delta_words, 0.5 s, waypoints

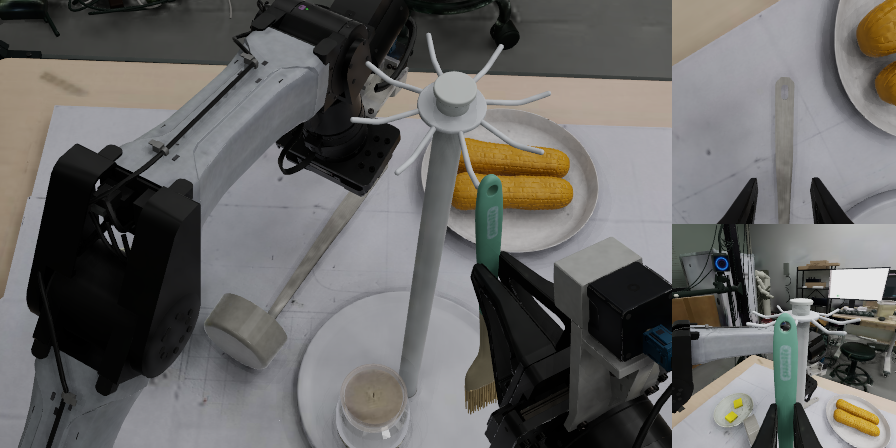R 92 452 254, -46 -2 89, 89 2 46, 13. L 12 753 545, 12 97 20, 85 0 -52, 40. Camera 818, 0 84 54, 100 0 0

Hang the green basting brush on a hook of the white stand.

R left 1 down 4 away 1 tipnear 1 tipright 1 close 7 L close 1
